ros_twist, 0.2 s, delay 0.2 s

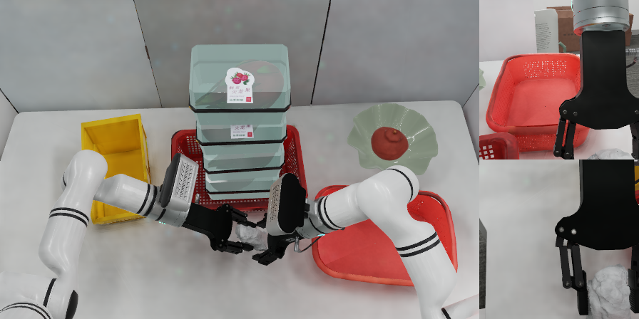R 299 -36 126, 8 52 -85, 99 -15 0, 61. L 304 -7 139, -12 -84 -53, -99 14 0, 34. Camera -3 3 967, 50 0 -87, 0 -100 -1

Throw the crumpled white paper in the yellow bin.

right_twist: {linear: {x: 0.046, y: -0.048, z: 0.106}, angular: {x: -0.04, y: -0.10, z: 0.06}}
right_gripper: {position: 0.062}
left_twist: {linear: {x: 0.044, y: 0.166, z: 0.069}, angular: {x: 0.29, y: -0.15, z: 0.18}}
left_gripper: {position: 0.023}
